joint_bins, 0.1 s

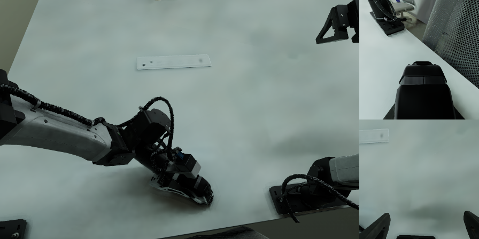R joints -13 78 97 -84 -7 -12, 278 -443 300, 44 2 -90, 2 -100 -2, 94. L joints -68 123 62 19 50 34, 59 -85 38, -53 -73 -43, -81 58 0, 45. Camera -90 1 566, 55 -14 -83, -14 -99 7

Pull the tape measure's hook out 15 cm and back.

133 126 119 137 125 128 236 130 123 128 122 130 127 0
